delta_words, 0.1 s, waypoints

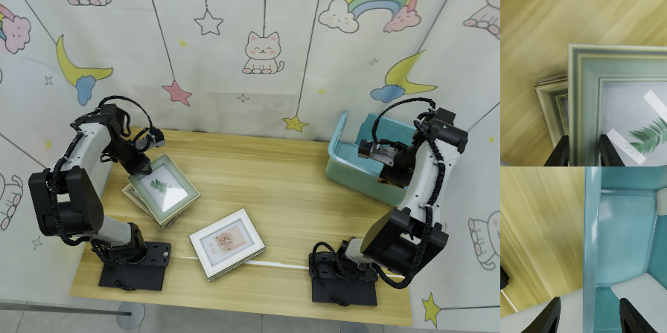R 377 749 369, -10 98 19, 43 -13 89, 54. L -322 846 428, 26 97 3, 65 -16 -74, 27. Camera 955, 0 89 46, 100 -1 0

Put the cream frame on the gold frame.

R right 1 down 1 tipaway 0 open 1 L left 35 down 5 near 3 tipaway 1 ccw 5 tipright 1 close 27
